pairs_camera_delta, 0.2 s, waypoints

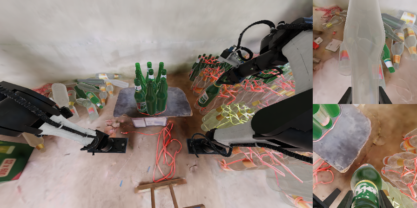R 329 -122 447, -31 16 94, 78 -53 35, 33. L -594 39 564, -50 -34 80, 83 -46 32, 33. Camera 784, 0 -56 -83

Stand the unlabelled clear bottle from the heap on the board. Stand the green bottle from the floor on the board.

R: position x=-22 y=+2 z=-2 rotation rx=-2.3 ry=+1.5 rz=+1.1 grip=-33 | L: position x=+8 y=-5 z=-6 rotation rx=+1.4 ry=+3.3 rz=-3.6 grip=-33
